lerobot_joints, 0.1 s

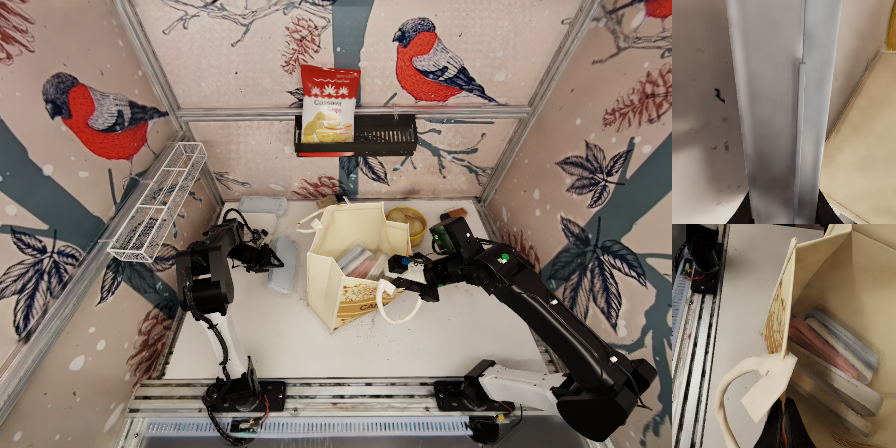R joints 33 69 77 -63 -32 -48, 190 -80 276, 11 70 -70, 99 -3 12, 4. L joints 12 116 81 -58 43 10, 376 266 64, 8 -67 -74, 2 -74 67, 27. Camera -124 58 887, 64 1 -77, 0 -100 -1
{"right_j1.pos": 32.7, "right_j2.pos": 68.5, "right_j3.pos": 76.6, "right_j4.pos": -63.4, "right_j5.pos": -31.6, "right_j6.pos": -48.5, "right_grip.pos": 5, "left_j1.pos": 11.7, "left_j2.pos": 116.5, "left_j3.pos": 81.4, "left_j4.pos": -58.2, "left_j5.pos": 43.4, "left_j6.pos": 10.3, "left_grip.pos": 29}

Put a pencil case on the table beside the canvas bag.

{"right_j1.pos": 32.7, "right_j2.pos": 68.5, "right_j3.pos": 76.6, "right_j4.pos": -63.4, "right_j5.pos": -31.6, "right_j6.pos": -48.5, "right_grip.pos": 0, "left_j1.pos": 11.6, "left_j2.pos": 117.2, "left_j3.pos": 81.0, "left_j4.pos": -58.6, "left_j5.pos": 45.1, "left_j6.pos": 11.2, "left_grip.pos": 23}
